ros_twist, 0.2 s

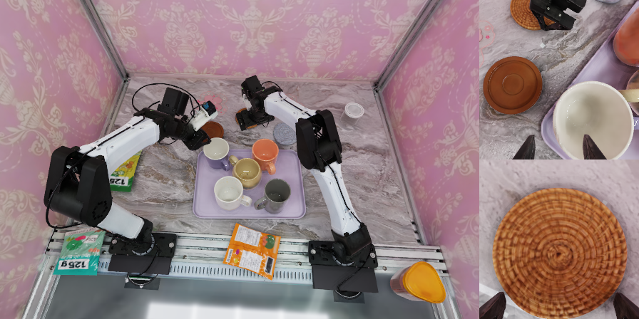R 488 -19 21, 33 14 -93, 43 -90 1, 90. L 330 144 133, 37 -43 -82, -75 -66 1, 41. Camera -151 -1 841, 49 3 -87, 5 -100 0

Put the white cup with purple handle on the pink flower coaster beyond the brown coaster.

right_twist: {linear: {x: 0.003, y: -0.002, z: 0.004}, angular: {x: -0.01, y: 0.00, z: -0.01}}
right_gripper: {position: 0.089}
left_twist: {linear: {x: 0.000, y: 0.000, z: 0.000}, angular: {x: 0.00, y: 0.00, z: 0.00}}
left_gripper: {position: 0.040}
